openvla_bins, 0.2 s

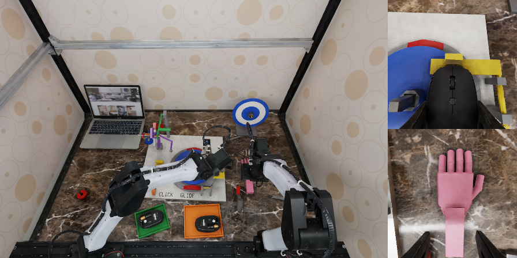R 247 205 899, 2 40 92, 100 6 -4, 59. L 56 160 920, 5 4 100, 100 2 -5, 61. Camera 879, 0 -65 -76

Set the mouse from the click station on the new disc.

128 128 128 128 128 128 163 128 130 130 130 126 129 54
